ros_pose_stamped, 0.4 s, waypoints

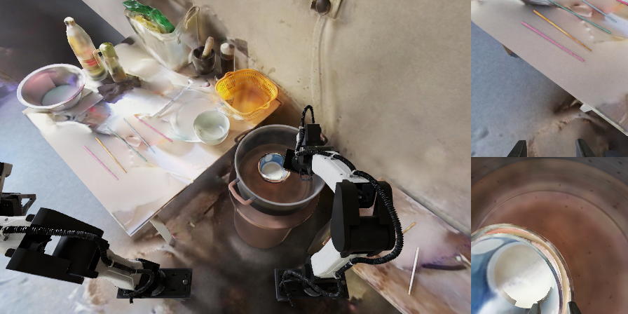R 373 -198 64, 41 12 -90, -17 -96 -21, 19. L 165 522 252, 70 -5 -71, -8 -100 -1, 34. Camera -90 10 877, 52 -1 -86, 0 -100 2
right_pose: {position: {x: 0.3732, y: -0.1976, z: 0.0637}, orientation: {x: -0.970, y: 0.106, z: -0.203, w: 0.086}}
right_gripper: {position: 0.0186}
left_pose: {position: {x: 0.1654, y: 0.5222, z: 0.2521}, orientation: {x: 0.925, y: -0.040, z: 0.378, w: 0.010}}
left_gripper: {position: 0.0340}

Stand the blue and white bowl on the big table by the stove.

right_pose: {position: {x: 0.3737, y: -0.1910, z: 0.0323}, orientation: {x: -0.970, y: 0.106, z: -0.202, w: 0.085}}
right_gripper: {position: 0.0184}
left_pose: {position: {x: 0.1654, y: 0.5223, z: 0.2519}, orientation: {x: 0.925, y: -0.040, z: 0.378, w: 0.010}}
left_gripper: {position: 0.0344}
